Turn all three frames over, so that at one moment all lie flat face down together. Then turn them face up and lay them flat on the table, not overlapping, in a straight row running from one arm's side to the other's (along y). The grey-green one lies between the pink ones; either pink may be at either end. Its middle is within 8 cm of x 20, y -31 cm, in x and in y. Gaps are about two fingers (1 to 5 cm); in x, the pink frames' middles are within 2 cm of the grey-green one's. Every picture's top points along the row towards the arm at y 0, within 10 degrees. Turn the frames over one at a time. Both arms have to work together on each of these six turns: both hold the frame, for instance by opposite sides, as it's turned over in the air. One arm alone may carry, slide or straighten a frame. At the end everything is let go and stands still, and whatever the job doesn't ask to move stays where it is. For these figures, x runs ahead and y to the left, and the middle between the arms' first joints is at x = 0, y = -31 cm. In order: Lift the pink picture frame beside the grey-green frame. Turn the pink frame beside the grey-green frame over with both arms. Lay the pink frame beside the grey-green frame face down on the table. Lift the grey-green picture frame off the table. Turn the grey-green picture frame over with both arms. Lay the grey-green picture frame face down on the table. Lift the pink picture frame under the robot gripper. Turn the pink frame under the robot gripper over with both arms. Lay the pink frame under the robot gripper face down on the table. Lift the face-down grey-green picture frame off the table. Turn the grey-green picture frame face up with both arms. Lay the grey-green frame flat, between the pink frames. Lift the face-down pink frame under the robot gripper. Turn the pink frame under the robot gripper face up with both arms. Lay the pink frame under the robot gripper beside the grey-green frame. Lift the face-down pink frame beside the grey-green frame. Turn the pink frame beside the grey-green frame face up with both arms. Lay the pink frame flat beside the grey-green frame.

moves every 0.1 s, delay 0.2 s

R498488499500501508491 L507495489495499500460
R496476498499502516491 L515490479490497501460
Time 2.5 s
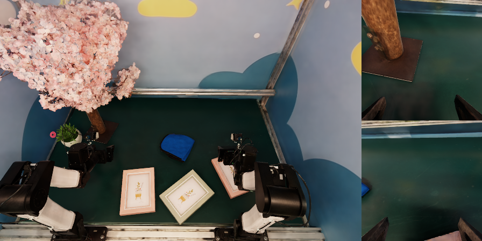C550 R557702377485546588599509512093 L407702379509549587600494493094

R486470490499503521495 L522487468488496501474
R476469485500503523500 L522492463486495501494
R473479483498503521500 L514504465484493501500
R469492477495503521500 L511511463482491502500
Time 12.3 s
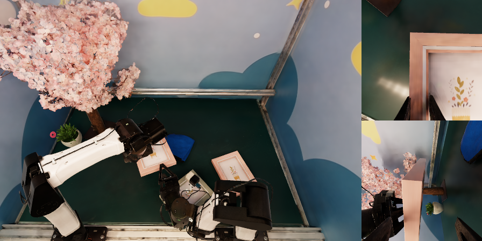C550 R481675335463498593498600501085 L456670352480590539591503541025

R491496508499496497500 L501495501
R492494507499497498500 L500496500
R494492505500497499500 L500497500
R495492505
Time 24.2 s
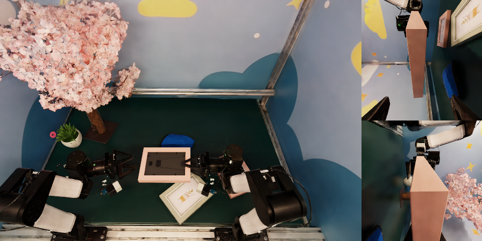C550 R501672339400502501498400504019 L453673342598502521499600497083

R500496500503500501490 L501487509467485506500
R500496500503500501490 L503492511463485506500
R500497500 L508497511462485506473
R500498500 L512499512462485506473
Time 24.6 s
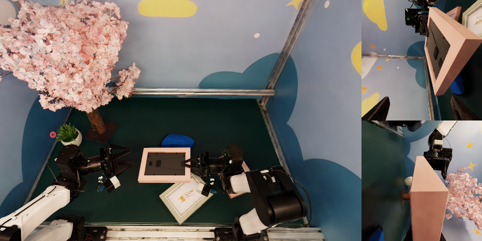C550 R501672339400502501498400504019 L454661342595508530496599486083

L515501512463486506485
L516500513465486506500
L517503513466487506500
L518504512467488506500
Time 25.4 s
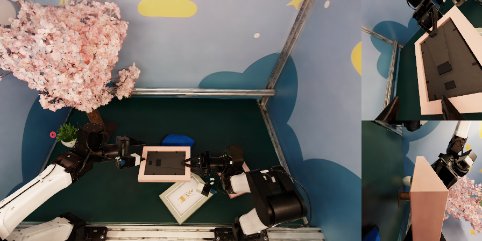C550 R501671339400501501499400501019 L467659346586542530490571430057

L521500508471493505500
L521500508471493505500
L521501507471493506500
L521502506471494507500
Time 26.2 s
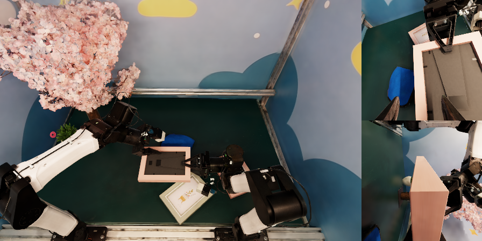C550 R501671339400501501499400501019 L481661353576564509492523403057

L507501500488496502500
L507502500489497502500
L509501502489497501500
L510502503489497501500
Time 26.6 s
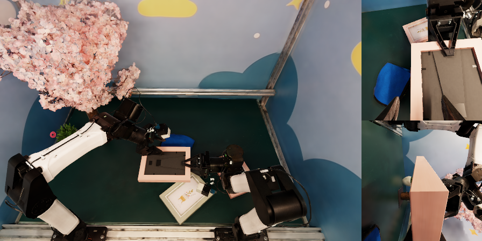C550 R501671339400501501499400501019 L483663353572569501495507400057

L510502502489497501500
L510500501491498500500
L508497499493499499500
L506495498496500498500
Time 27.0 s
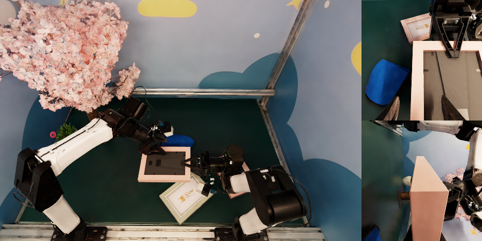C550 R501671339400501501499400501019 L485665354570572498498499400057

L506494499497500498500
L506493500498500497500
L507493500498500497500
L506495500
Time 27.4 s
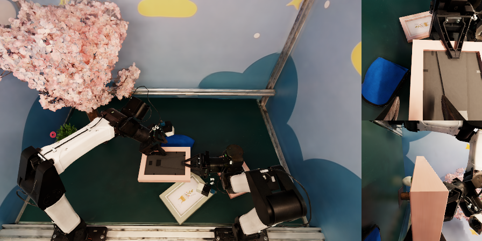C550 R501671339400501501499400502019 L485666353569572496499495400057

L504497500
L502499500
hold
hold
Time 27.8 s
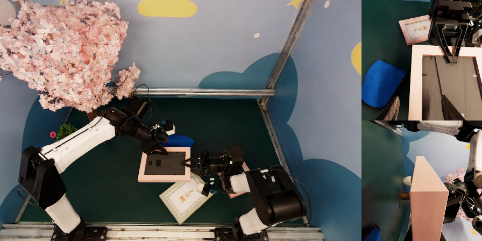C550 R501671339400501501499400502019 L486664353570571494499493400057

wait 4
L500503504501501500495
L499508506501502500495
L497513506
L496516503
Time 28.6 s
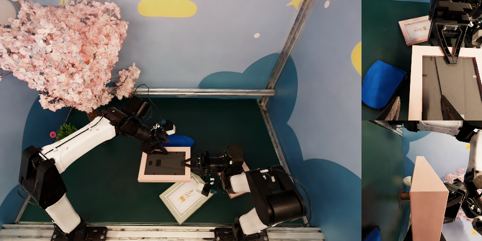C550 R501671339400501501499400502019 L487665354571571494498493400053

L495516501
L493518500
L493513501
L494508501
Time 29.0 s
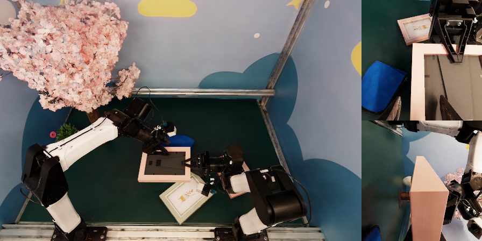C550 R501671339400501501499400502019 L487669354571570493497493400053

L494506501
L494506500
L494506500
L494506499499500501460
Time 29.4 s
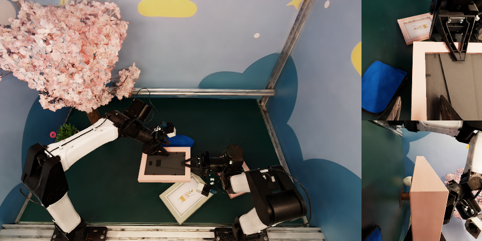C550 R501672339400501501499400502019 L487669354571570493496494400053

L494506499499500502460
L494505500500499502466
R500498500 L495504499500499502480
R500498500 L495504499500499502480
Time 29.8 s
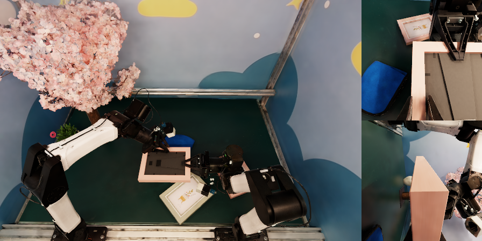C550 R501672339400502502498400504019 L487670354572569493496493400021

R500497500 L495503500500499502480
R500497501 L497496500
R501497501 L500490500
R501497501 L500490500
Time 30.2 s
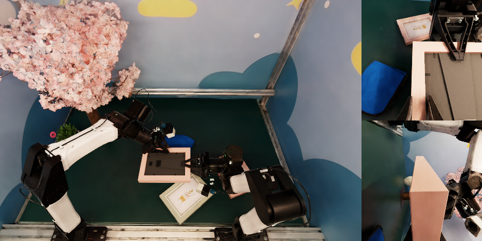C550 R501672339400502502498400504019 L487670354572569492496493400021

R500497500 L500490501
R500498499 L500492500
L500493500
L500493500
L500493500
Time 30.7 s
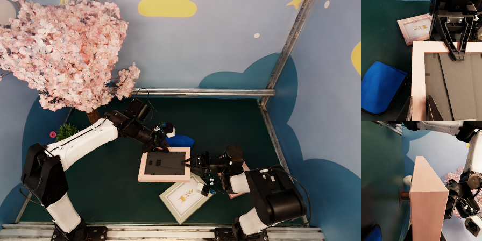C550 R501672339400501502499400502019 L487669354572569493495495400021

L500494500
R500502497 L500497499
R500503497 L500498499
R500504498
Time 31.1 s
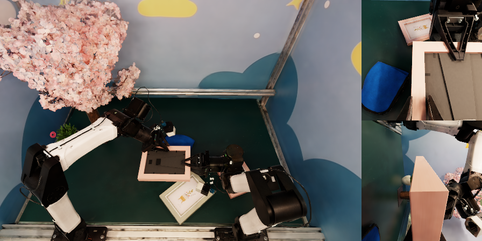C550 R501671339400501502499400501019 L487668355571570494495496400021

R500504498
R500504498
R500503498
R500503498
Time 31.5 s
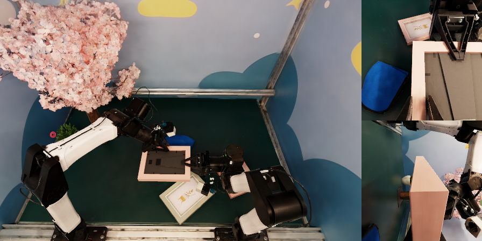C550 R501671339400501502499400501019 L487668354571571494496495400021

R500503499
R500503499499500499529
R500503499499500499529
R500503500498501500523 L502498501
R500502503497502500500 L507495503505503497490
R500502504496503500500 L509495503506504496490
R500501505496503500500 L508495503506504496490
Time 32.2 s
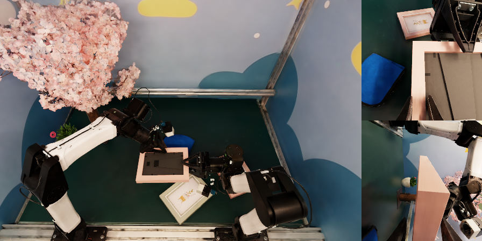C550 R501671338400501499499400498046 L484669354568573492501488401021

R510501504496506500538 L495490503506503497490
R521501504497509500538 L481485501505501498490
R526500503499510500520 L467487496503501499490
R525496501501508500500 L456489491
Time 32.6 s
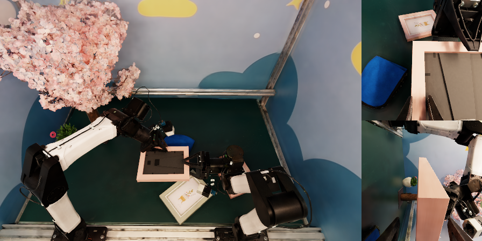C550 R504672338400502504499400503084 L484669355569572494499492400021

R521497499501506500500 L453493484501502500490
R513499498500503500500 L454504477499504500490
R506501497 L457512475498505500490
R501500497 L458516474498505500490
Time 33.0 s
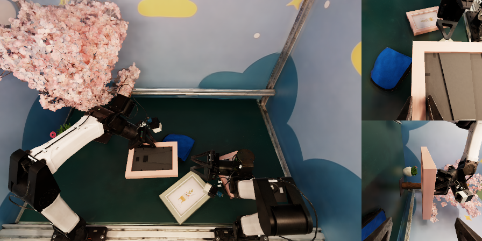C550 R511671340401501514499400501084 L472665357569572500502497400021

R500500497 L459516474498504500490
R500500498 L460515474499505499490
R500499498 L461515473499505499490
L461516473499505499490
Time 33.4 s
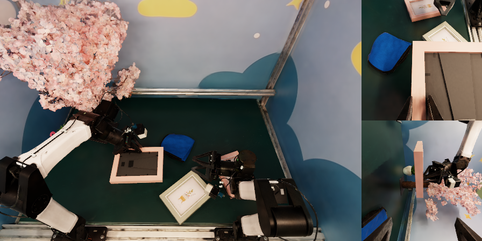C550 R512672339401501514499400501084 L458671354567574500502497400021

L462518472498505499490
L463518472498505498490
L465519471497505498490
L466521470497505498490
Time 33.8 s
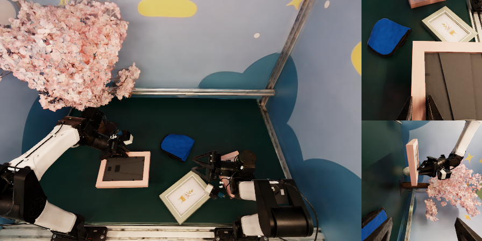C550 R512671339401501513499400501084 L444676352566575502502500400021

L468521469497505498490
L472526470497505497490
L476530471496505497490
L480534472496504498490
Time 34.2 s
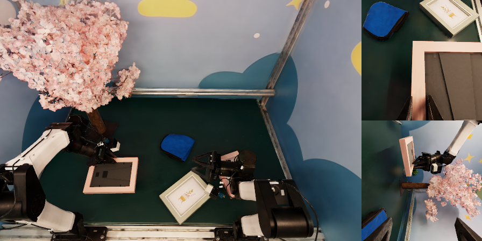C550 R512671339401501513499400501084 L430683349565576503502502400021

L488540477496504498490
L495546481496504499490
L500539484496503499490
L501534487496502499490
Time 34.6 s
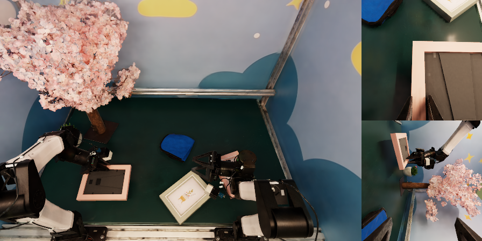C550 R512671339401501513499400501084 L423693345566575503501504400021

L501529488496501499490
L502527487494501499490
L502525484493501499490
L502521483493501499490
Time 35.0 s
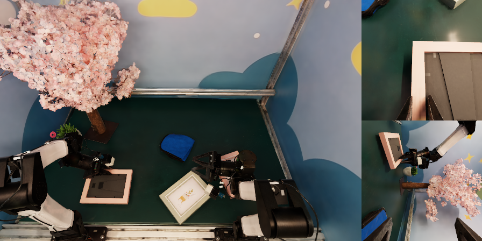C550 R512671339401501513499400501084 L423702345566575503499506400021

L502519482493500499490
L502516483493501500519
L501514484494501500519
L501512484495501500517
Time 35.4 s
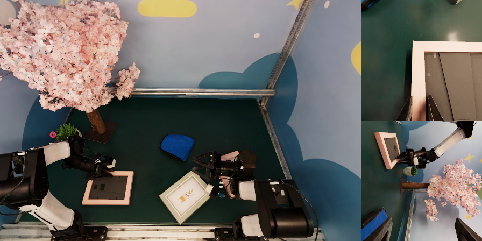C550 R512671339401501513499400501084 L423706345567575503500504400022

L501510481494501500500
L502509480492501500500
L502508480492502500500
L501507483493501500500
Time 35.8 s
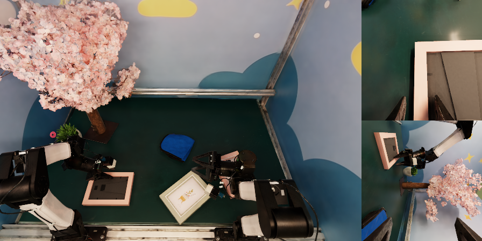C550 R512671339401501513499400501084 L423708345566575504500506400039

L501499485494501500510
L500492489495501501510
L499487493497501501505
L499484497
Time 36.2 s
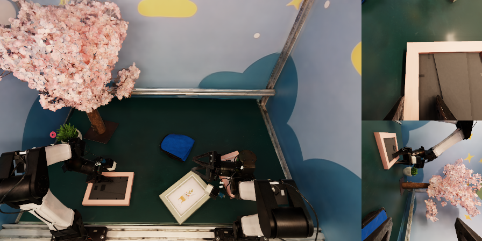C550 R512671339401501513499400501084 L424709342567574499499500400048

L498482501
L498482503
L498483504
L498483504
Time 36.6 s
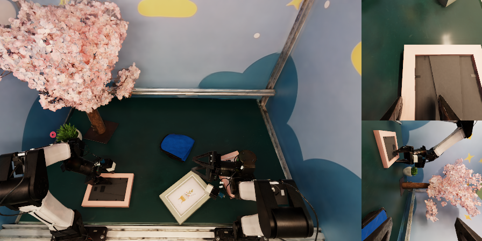C550 R512671339401501513499400501084 L424706340567574497498498400049

L498484504
L498487504
L498490504
L498492504
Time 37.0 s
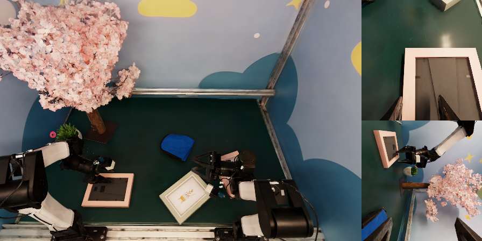C550 R512671339401501513499400501084 L424703340567574497498498400049

L498492505
L498493505
L499496503
hold
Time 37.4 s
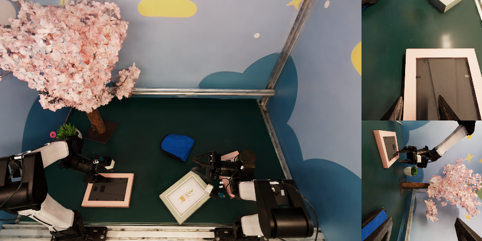C550 R512671339401501513499400501084 L424702341567574498498499400049

hold
hold
R500500500477500503465 L500493500493495497536
R500500500455500505465 L500487500487491493536
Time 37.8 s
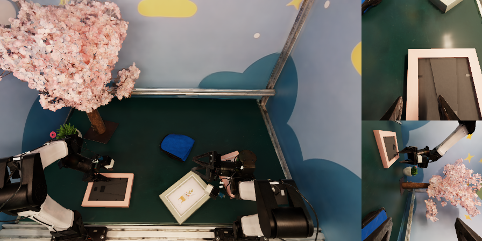C550 R512671339401501513499400501084 L423701341566575498498500400049

R500500500437500507481 L501481500482487490519
R500500500428500509500 L505481498478485487500
R500501501422500509500 L511481494476484485500
R500501501420500510500 L514480494475483484500
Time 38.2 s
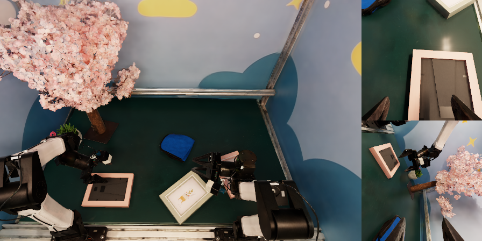C550 R512671338401501513504408539049 L422697342568573498505492400084

R500501501419500510500 L517480495476482483500
R500501501418500510500 L518480497476481483500
R503497501438508508500 L520482498477480483500
R506493501457515505500 L521483499477480483500
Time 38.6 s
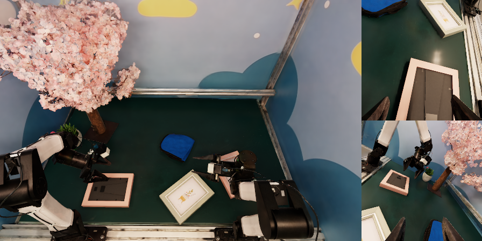C550 R512671338401501512511461591049 L424692341577564495518472406084

R505495501472521501500 L523485498477480482500
R502505503476524499500 L524485497478480482500
R498520507475526498500 L525485499480480482500
R495529508474527498500 L525484501481481482500
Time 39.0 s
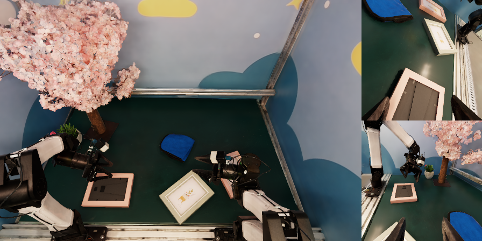C550 R513665336404501527527499596049 L429687340586552499531447421084

R496530510476529497500 L524485503482481482500
R498528513479530496500 L523486505481482481500
R500526514480532496500 L523486505481483480500
R501526515481533495500 L522486506481484479500
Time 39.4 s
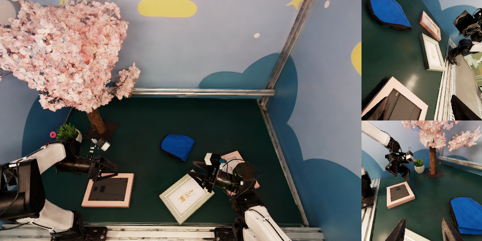C550 R509670334410508543543515589049 L435684339591542505535432436084

R503527515481533495500 L522485507481486479500
R506524517482534495500 L521483508481488478500
R508518518485535495500 L521481509481491478500
R507511517487535496500 L520479510481494477500
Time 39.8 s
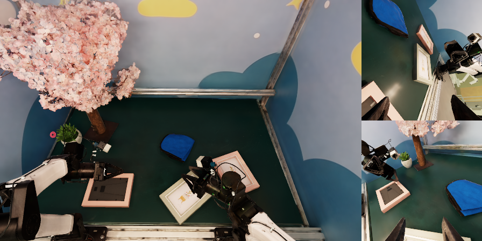C550 R504677333422521558562528573049 L441682337594530514533415458084

R506503517489535497500 L520477509480497477500
R505498517490534499500 L520475506480500477500
R504497516490534500500 L518476503478504477500
R503499513490533500500 L517477499476506477500
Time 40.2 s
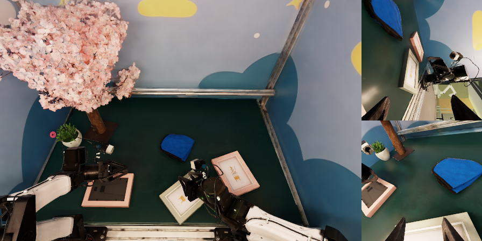C550 R503686333444541572583532546049 L446681339597517518520404481084

R502501510490531500500 L514477496482507481500
R502503507489530500500 L512477493488507485500
R502504506489529500500 L510478489493507488500
R501506504488528499500 L508480488498506491500
